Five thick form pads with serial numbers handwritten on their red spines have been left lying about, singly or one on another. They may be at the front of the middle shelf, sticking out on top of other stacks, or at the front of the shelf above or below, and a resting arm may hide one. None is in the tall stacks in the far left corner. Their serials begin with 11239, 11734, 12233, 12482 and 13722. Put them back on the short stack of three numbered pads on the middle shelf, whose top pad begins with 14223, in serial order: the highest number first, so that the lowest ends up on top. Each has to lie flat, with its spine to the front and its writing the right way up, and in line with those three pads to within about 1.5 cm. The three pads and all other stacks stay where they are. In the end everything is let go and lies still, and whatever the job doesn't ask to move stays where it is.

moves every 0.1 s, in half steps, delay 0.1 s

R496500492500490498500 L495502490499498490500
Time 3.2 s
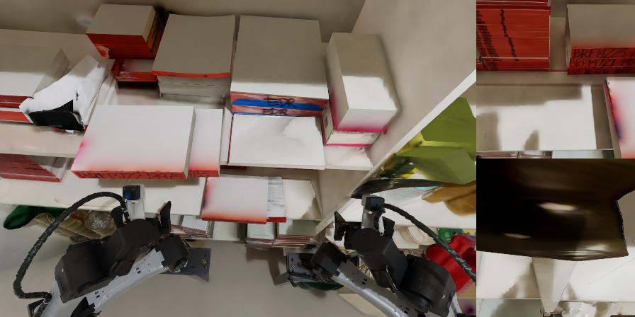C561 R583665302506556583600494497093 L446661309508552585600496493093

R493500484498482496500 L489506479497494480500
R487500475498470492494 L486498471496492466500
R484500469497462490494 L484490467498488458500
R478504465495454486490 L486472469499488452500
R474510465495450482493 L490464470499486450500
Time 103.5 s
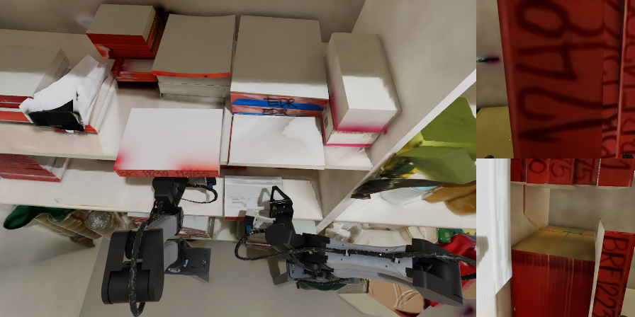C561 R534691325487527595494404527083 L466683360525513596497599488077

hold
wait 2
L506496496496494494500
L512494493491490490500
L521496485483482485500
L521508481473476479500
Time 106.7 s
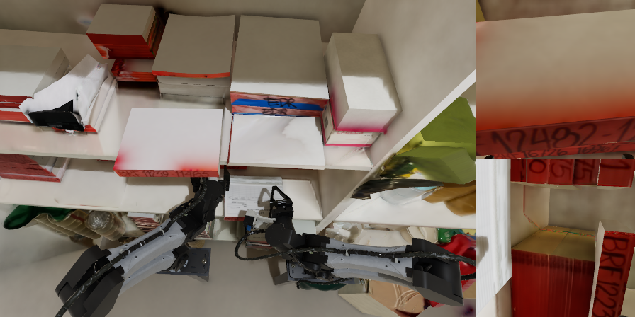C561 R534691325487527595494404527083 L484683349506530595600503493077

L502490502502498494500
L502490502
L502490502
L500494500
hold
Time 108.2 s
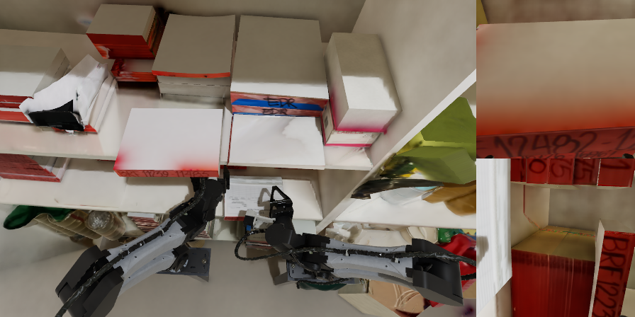C561 R534691325487527595494404527083 L483682351504529596600501496077

L509466554512502493500
L513466549512506493500
L511468549514506493500
L511468548514504493500
L510468544512504493500
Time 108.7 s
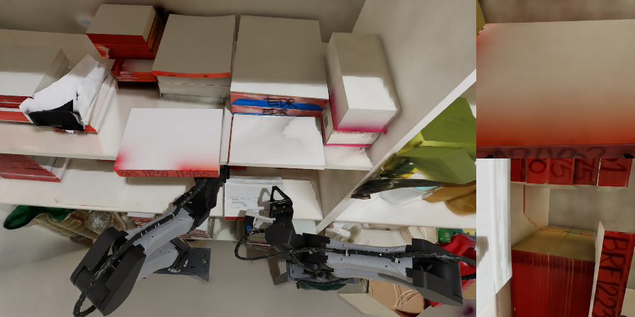C561 R534691325487527595494404527083 L483682360503530596600501497077

L508470538512504493500
L508470534512504493500
L507478522510504495500
L507484512506506498500
L506490504504506498500
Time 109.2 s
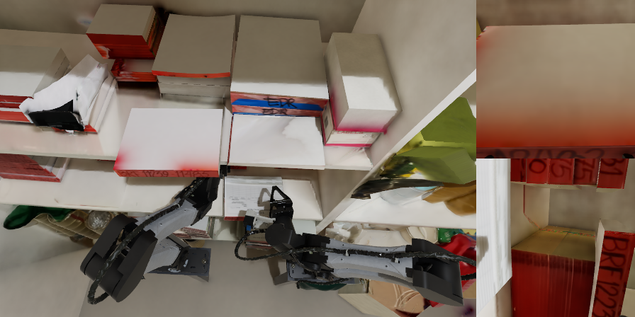C561 R534691325487527595494404527083 L484682364503529596600500497077

L506496502
L504500498500504500500
L504502496
L504502498
L506502498
L506502498
L506502498
L506502498
L506502498
L504502498
L504502498
L504502498
L504502498
L502502498
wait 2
L496498500
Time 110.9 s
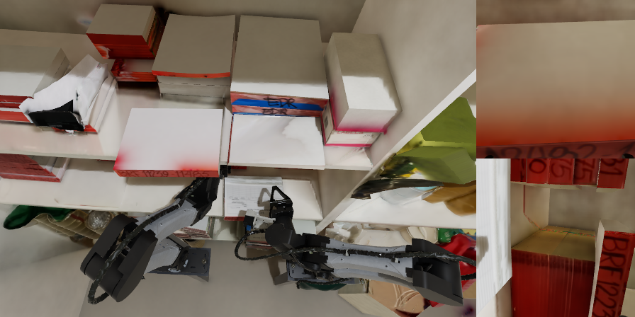C561 R534691325487527595494404527083 L485682364506529595600500493077

L494498500
L494498500
L496500500
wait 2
L496502500
hold
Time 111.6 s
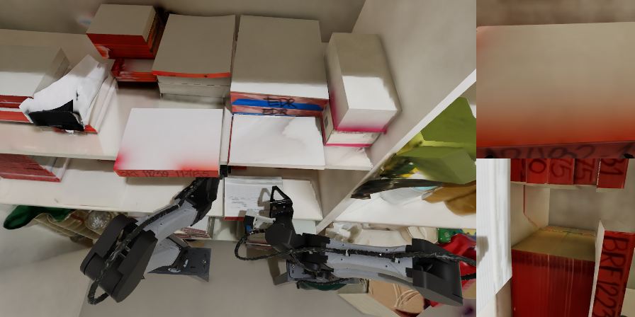C561 R534691325487527595494404527083 L485682364506529596600500493077

hold
hold
hold
hold
hold
